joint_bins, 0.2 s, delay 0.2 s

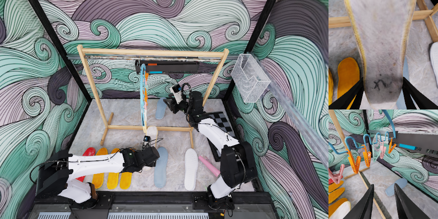R joints 16 92 68 14 -31 -6, 442 -77 314, 66 74 -14, 75 -66 1, 39. L joints -65 88 51 -28 -27 -49, 209 29 95, 57 -16 -80, -20 -98 6, 73. Camera -126 -64 877, 65 1 -76, 1 -100 -1

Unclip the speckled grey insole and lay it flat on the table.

127 106 117 109 143 130 109 123 151 158 107 141 115 190
